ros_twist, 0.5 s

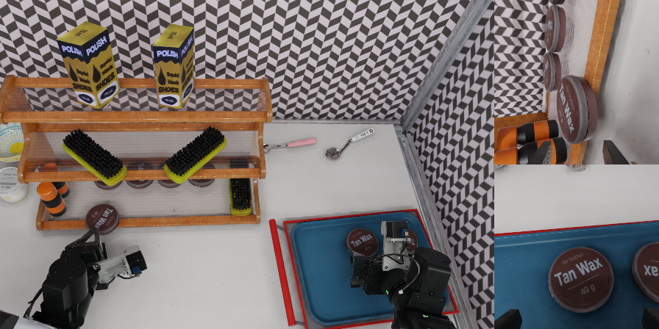R 315 -357 90, 78 1 -63, 0 -100 -1, 89. L 378 216 55, 92 -6 -40, -40 -15 -90, 39. Camera 9 -3 895, 55 -11 -83, -6 -99 9

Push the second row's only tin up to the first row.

right_twist: {linear: {x: 0.066, y: -0.003, z: -0.057}, angular: {x: 0.00, y: 0.00, z: 0.00}}
right_gripper: {position: 0.088}
left_twist: {linear: {x: 0.068, y: 0.009, z: -0.005}, angular: {x: 0.02, y: 0.06, z: -0.05}}
left_gripper: {position: 0.040}
